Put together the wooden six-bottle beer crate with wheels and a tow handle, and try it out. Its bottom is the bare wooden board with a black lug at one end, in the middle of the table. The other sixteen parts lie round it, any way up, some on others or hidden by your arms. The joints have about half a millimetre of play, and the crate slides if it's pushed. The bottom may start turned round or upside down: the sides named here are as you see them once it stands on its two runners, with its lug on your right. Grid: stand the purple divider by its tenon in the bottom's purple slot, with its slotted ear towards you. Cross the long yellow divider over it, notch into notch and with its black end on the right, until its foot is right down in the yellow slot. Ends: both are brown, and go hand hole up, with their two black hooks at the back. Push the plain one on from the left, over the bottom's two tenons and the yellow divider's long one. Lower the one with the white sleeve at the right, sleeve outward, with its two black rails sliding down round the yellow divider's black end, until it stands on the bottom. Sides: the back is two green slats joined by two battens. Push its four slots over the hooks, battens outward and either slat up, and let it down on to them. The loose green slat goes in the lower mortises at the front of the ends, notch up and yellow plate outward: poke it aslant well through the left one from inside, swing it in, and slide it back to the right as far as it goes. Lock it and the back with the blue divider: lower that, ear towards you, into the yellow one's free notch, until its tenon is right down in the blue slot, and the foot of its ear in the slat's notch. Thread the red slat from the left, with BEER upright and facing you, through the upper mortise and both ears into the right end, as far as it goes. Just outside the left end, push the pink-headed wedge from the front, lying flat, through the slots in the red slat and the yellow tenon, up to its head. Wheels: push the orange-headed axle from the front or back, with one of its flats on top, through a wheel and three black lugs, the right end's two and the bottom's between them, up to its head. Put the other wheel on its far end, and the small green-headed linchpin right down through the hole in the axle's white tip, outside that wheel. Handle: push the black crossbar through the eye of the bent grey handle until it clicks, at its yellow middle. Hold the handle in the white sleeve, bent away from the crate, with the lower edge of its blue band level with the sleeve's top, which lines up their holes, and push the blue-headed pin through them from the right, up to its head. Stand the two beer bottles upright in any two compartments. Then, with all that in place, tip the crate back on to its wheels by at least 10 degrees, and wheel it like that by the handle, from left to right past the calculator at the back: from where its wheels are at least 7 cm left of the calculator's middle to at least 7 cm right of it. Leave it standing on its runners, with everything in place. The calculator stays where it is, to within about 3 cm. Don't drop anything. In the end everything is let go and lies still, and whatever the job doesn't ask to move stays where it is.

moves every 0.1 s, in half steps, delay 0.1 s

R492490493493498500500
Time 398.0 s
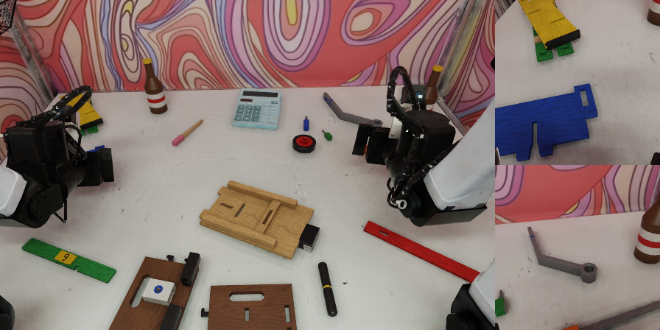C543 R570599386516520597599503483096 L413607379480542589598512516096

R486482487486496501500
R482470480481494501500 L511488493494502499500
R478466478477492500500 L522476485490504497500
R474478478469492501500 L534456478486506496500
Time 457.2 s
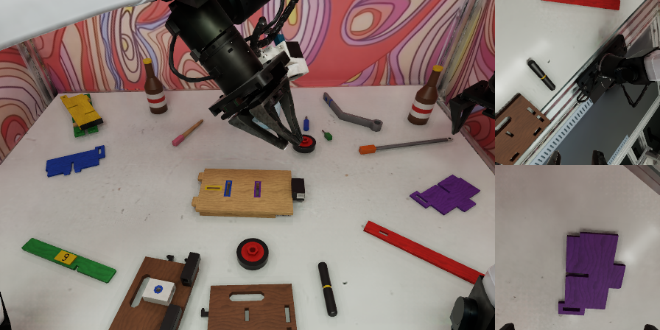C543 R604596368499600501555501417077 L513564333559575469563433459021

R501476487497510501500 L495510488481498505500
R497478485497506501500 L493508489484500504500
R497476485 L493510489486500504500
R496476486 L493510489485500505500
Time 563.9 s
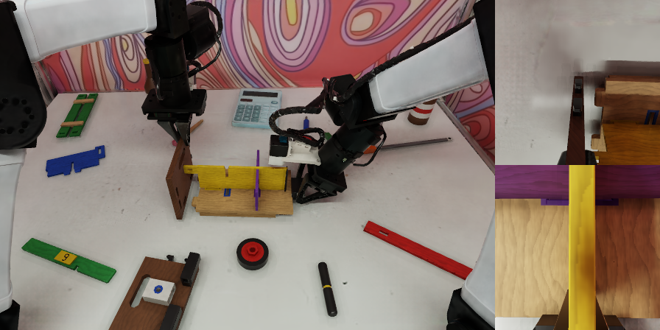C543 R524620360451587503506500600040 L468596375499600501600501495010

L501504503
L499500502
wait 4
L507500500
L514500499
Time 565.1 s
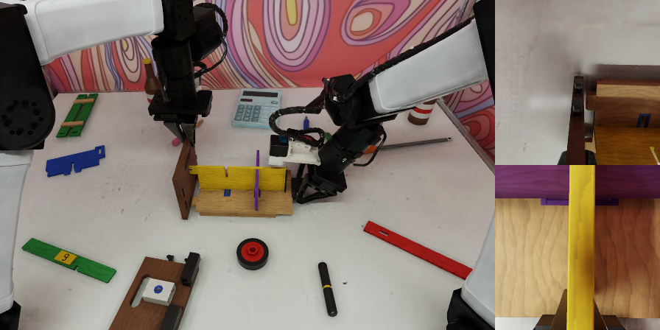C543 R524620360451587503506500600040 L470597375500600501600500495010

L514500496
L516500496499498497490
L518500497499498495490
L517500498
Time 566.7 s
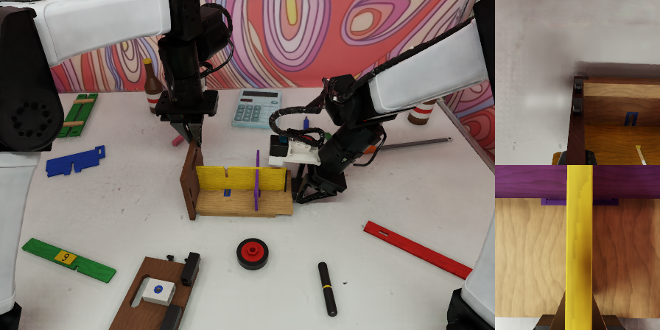C543 R524620360451587503506500600040 L473597375501600500600499496010

R500500500500500500531 L503500499501500498532
R500500500500500500531 L503500499501500498532
R500500500500500500526 L500500500500500500524
L493500500
L488500500
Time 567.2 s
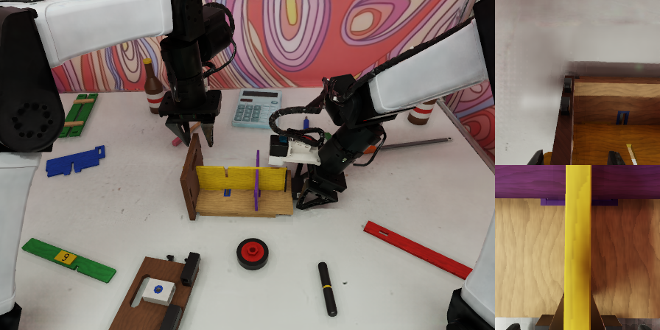C543 R524620360451587504506500600069 L475597375504600501600496496040

L488500500
L491500499
L492500498
L495502497
L495502497
L496500500
R508490502 L496502500
R515482502
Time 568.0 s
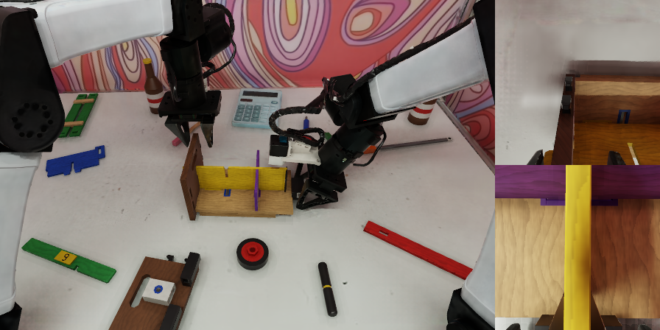C543 R524620360451587504506500600069 L475597374503600500600497496040

R520474502
R521464503
R521454508
R519444511506500501500
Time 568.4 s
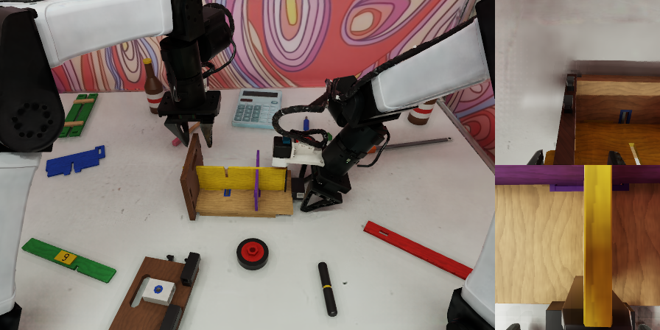C543 R526620359452588501507503600069 L475597374503600500600497496040

R517440510508500502500
R516440509508500502500
R510442503
R503444502503500502500
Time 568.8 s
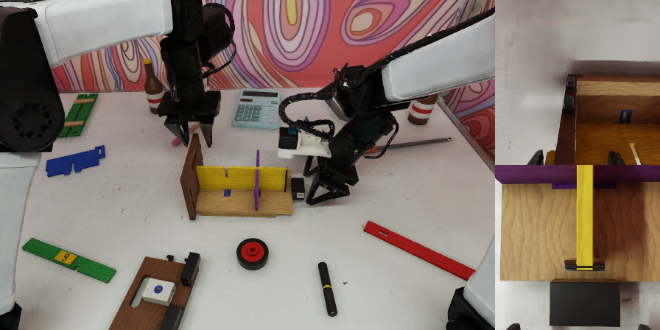C543 R528615359452588501507502600069 L475597374502600500600498495040

R497444501502504501500
R493444500502506501500
R489446496500510500460
R485448494498512499460
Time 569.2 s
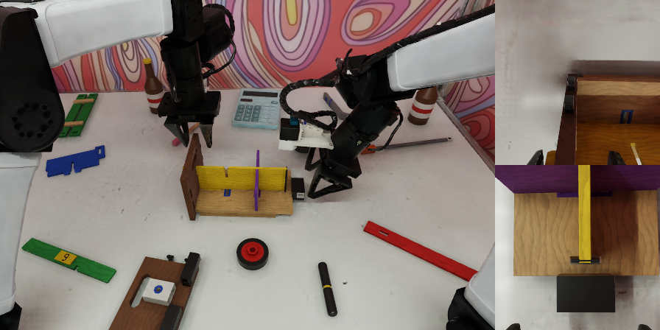C543 R528610359452588501508503600060 L475597374502600500600498495040

R480448491498516499469
R480448491498518496488
R468442484494528494494
R457436479491536492500
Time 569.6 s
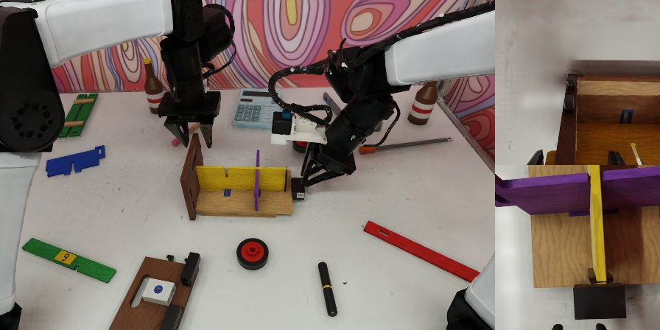C543 R524606356454589501514506599019 L475597374502600500600498495041

R446434473486546492500 L497478501
R444436470484552491500 L496458502
R447442472483556490500 L489430498506500497500
R452448472483556490500 L482414494512498495500
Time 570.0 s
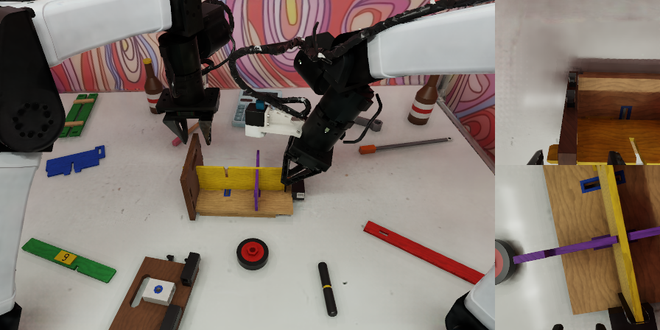C543 R514599350458591501529513595019 L475594375503600501600497495041

R468456484488548493500 L478428487509498496500
R472460488490546494500 L475408483519498490500
R472462488490544494500 L475390483527498486500
R462460485490542494500 L472382481531498483500
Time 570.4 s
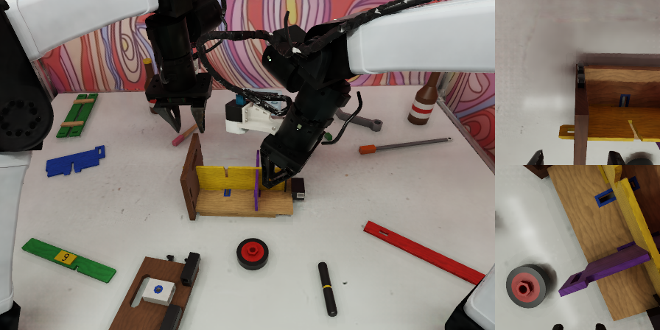C543 R507596345464593500549519585019 L472586373504600504600496496041

R459464483490540494500 L474382485534498481500
R461472484488542493500 L475392488534496481500
R463480483486542492500 L477398489533498482500
R463480483486542492500 L480396491533498482500
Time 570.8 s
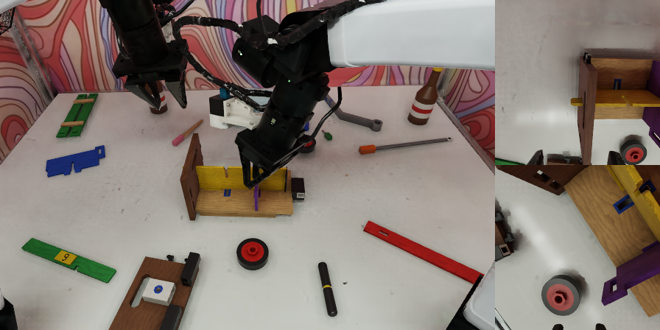C543 R500591341467594500562522575019 L467570369512598518599489497041

R461478484488542493500 L480396491534498481500
R461478484488540493500 L478394490534498481500
R475482492492532493500 L485420494527498486500
R475484492492532493500 L485418494527498486500
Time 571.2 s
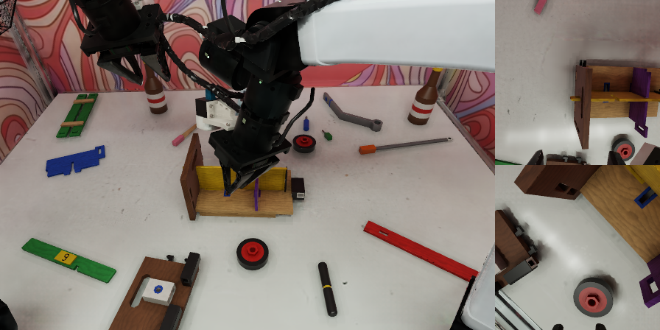C543 R493590336470595498574525563019 L463557367518593531598482497041

R471484490491534492500 L485412494530498485500
R461480484490536494500 L480394491534498481500
R473482491493528496500 L485404494532500481500
R474484489494530494500 L484396491534500481500
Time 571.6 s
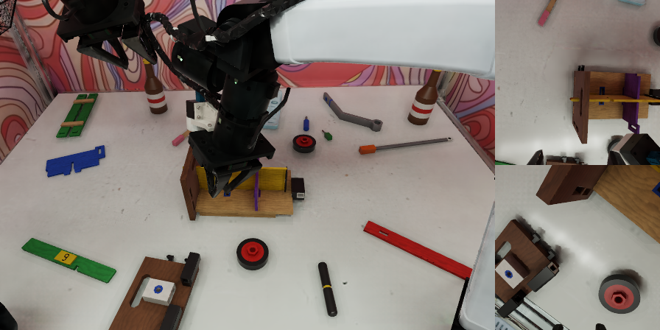C543 R487589333472596496582526551019 L459549365522589539597478497041

R472484488492532493500 L487396490534500481500
R461484484491534492500 L485388489535500479500
R453486477488538493500 L481376484539500477500
R451486474484544491500 L480374479539500477500
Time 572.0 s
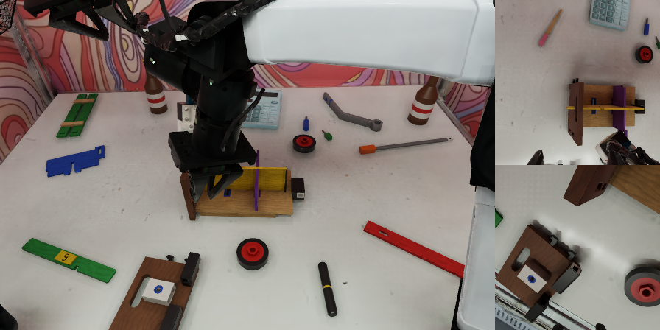C543 R481588330475597494589526539019 L456537364526582551596473495041

R463488481487538490500 L484398479532502481500
R459490476485542489500 L490414481528504484500
R456492472484546488500 L493428484522504485500
R445496463481550489500 L498444487519504488500
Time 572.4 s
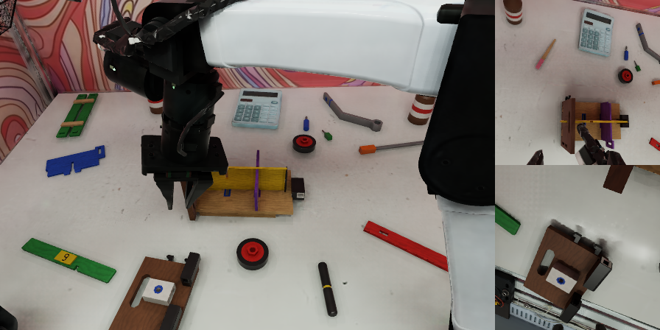C543 R473587326478597491595524521019 L452525362530573561594467493041

R444502461479550488500 L502452489516504488500
R465502473484542491500 L506462490512506491500
R473506479484538491500 L507464492512506491500
R478506482487534490500 L507464492512504491500
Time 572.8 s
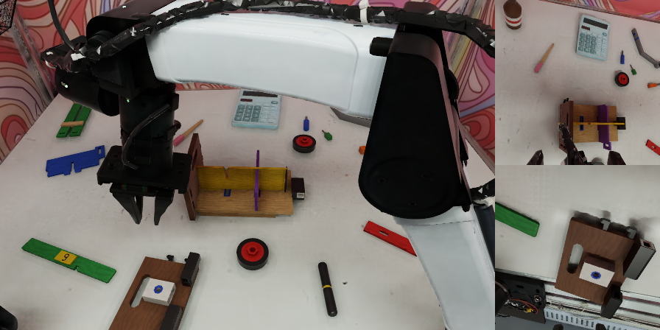C543 R464588320480597487598520500019 L452523361531571563594466492041

R472504484490530494500 L506468494511504493500
R474508480491524495500 L506468494511504493500
R486502487493518496500 L503474495510504494500
R490502494497514498500 L503482499507502495500
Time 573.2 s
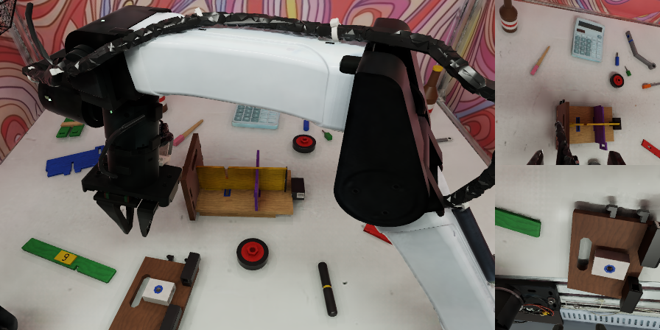C543 R460591317482597484598516486019 L452520360533569564593464490041

R491504499498510499500 L503492502
R492510498498508499500 L501500505
R490514497498506499500 L501504505
R490520497498506499500 L500506504
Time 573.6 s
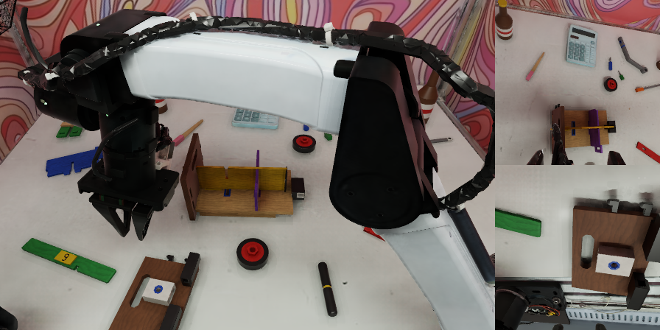C543 R459591317481597483597516482019 L452518360535566566592463488041

R492522498498506496500 L500506504
R494518499 L501506503
R495512501 L501506503
R495504501 L501506503
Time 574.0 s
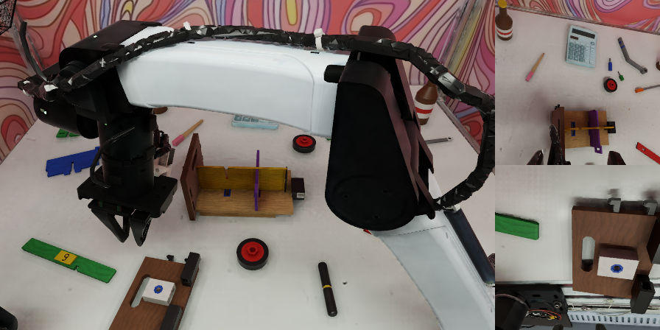C543 R458594316482597482597514479019 L452518360535566566592463488041

R496500502 L501506503
R496500502 L501506503
R496500502 L501506503
R496500502 L501506503
R496500502 L501506503
R496498502 L500504500
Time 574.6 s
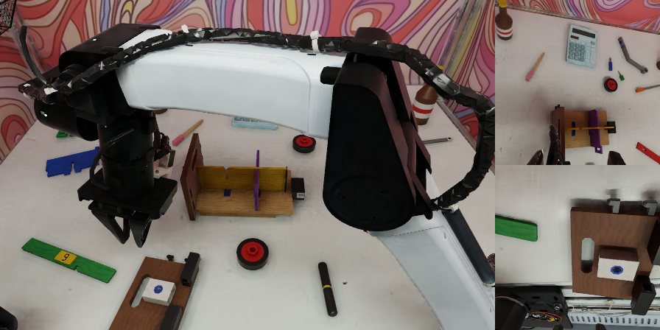C543 R458594316483597482597513479019 L452518360535566566592463488041

R497496501
R497496501
hold
hold
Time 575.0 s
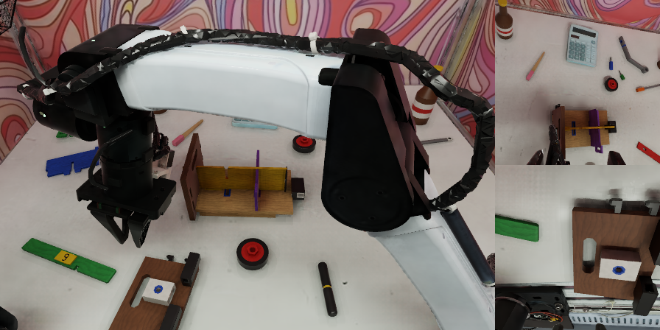C543 R458594316482597482597514478019 L452518360535567566592463489041

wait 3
R495520497500500496500
R490542494499500490500
R483568490496500484500
R481580489496500479500
R489572491496502479500
R501556491498502483500
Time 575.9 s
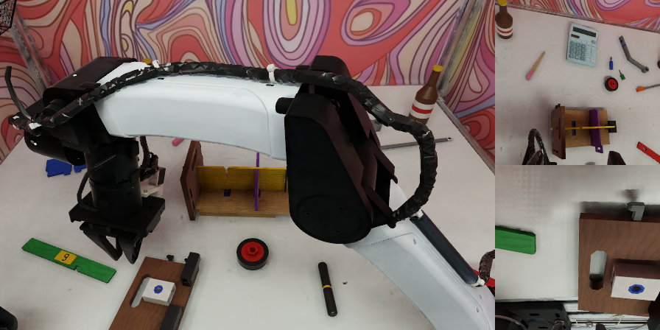C543 R453604314488597480597508479019 L452518360535567566592463489041

R507540492500502488500
R507532495501502491500
R508534498501502491500
R510538499501500491500
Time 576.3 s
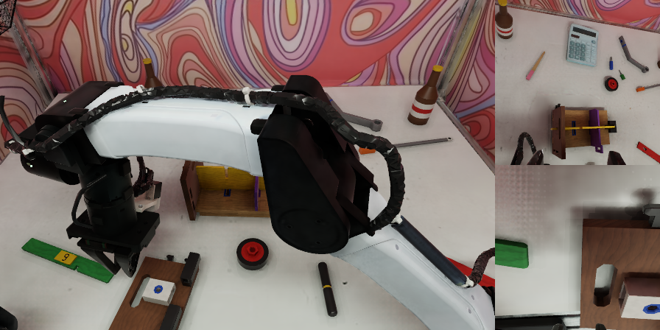C543 R452609313491597479598505479019 L452518360535567566592463489041

R513542498501500491500
R513540498501500491500
R511536497501500491500
R510534499501500494500
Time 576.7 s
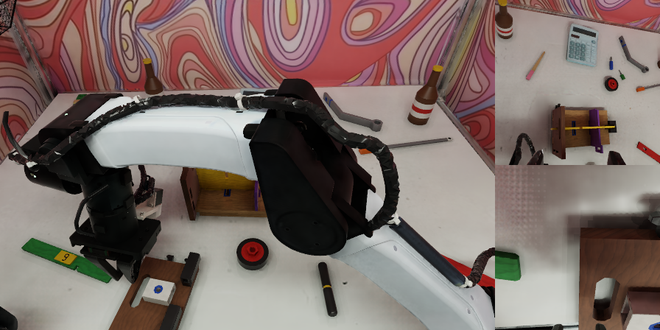C543 R452613312492597479598503479019 L452518360535567566592463489041

R513534498501500494500
R514528499502500492500
R511516502501502494500
R508510502
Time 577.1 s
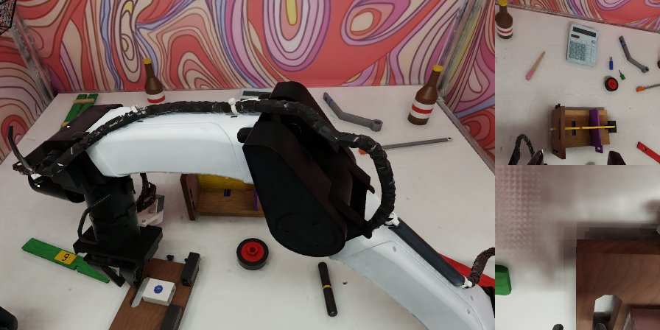C543 R452616312493597478598502479019 L452518360535567566592463489041

R510508503
R510508503
R510508503
R508508502
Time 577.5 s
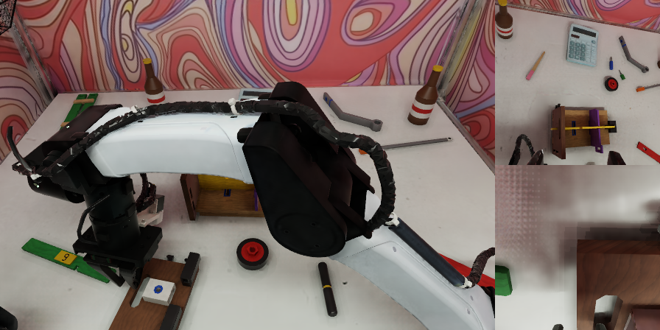C543 R452616312493597479598502478019 L452518360535567566592463489041

R509508501
R507508500
R507504500
R505502499
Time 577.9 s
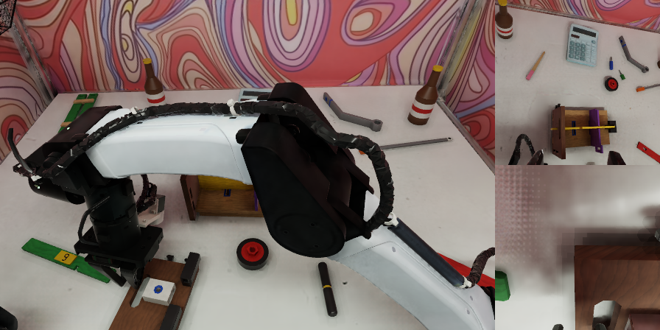C543 R452617312494598479598502478019 L452518360535567566592463489041

R505502499
R505502499
R503502499
hold
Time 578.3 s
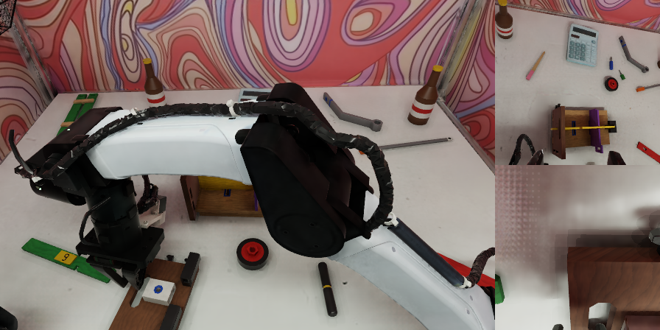C543 R453617312495598479598500478019 L452518360535567566592463489041

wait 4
R497506501
R496512500501498503500
R496512500
R496514500
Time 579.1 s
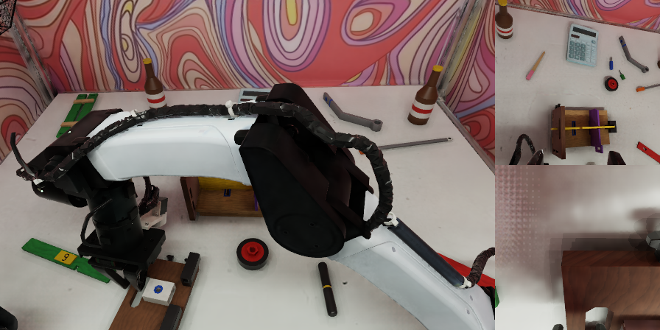C543 R454618312496598479598499478019 L452518360535567566592463489041

R491514499
R492512498
R490512497
R490512497
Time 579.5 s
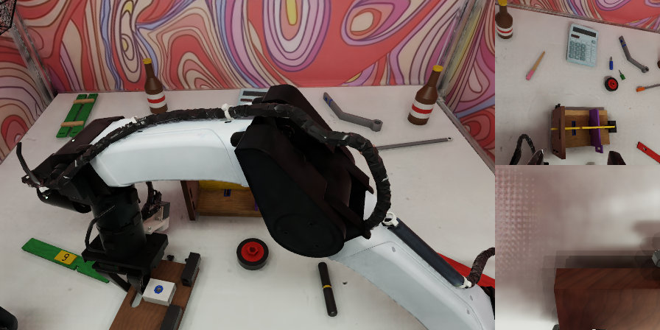C543 R454621312496598479598499478019 L452518360535567566592463489041

R490510497
R490506497
R490506497
R490506497
R490506497
R490506497
R490504497
R490506497
R490506497
R490504497
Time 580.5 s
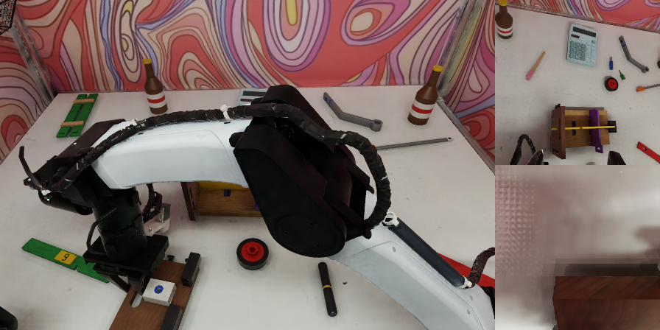C543 R454622312496598479598499478019 L452518360535567566592463489041

R490506497
R492504498
R490504497
R493504496
R493504496
R493504496
R493504496
R493504496
R493504496
R493504496500498500481
R493504496501498503481
R498504496500500500490
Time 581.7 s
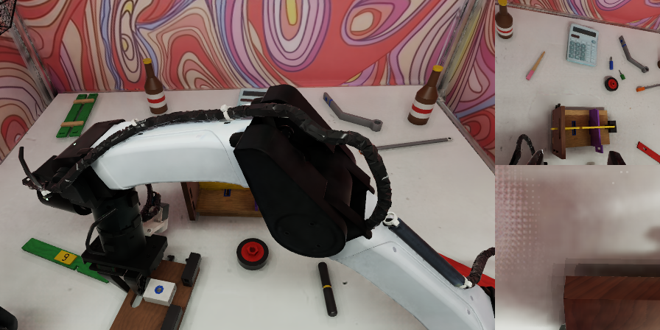C543 R453622312495598479598500478011 L452518360535567566592463489041

R498504496500500500490
R498504496498500499490
R500504496
R498504496
R498504496
R498504496
R497504498
R497504498
R497504498
R497504498
R498504499
hold
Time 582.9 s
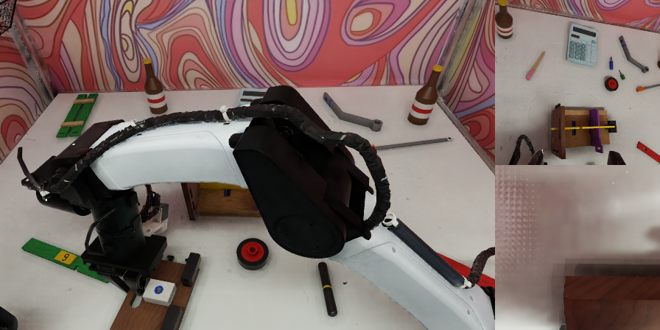C543 R453622312495598479598500478011 L452518360535567566592463489041

hold
R500504500
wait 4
R500476500
R500448500
R504422505
R516396512501502503490
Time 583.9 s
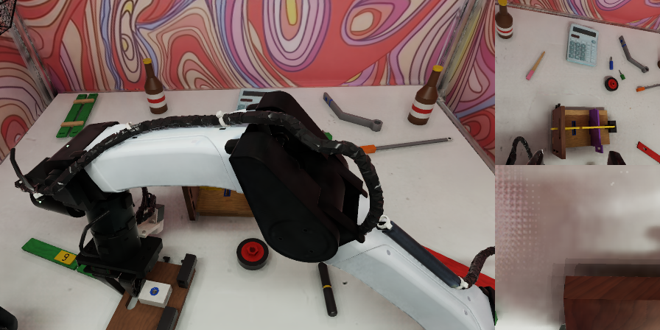C543 R451621311495598480598501479011 L452518360535567566592463489041

R535380520500504504490
R544376523500504504490
R550366529501502510490
R540370530501502514490
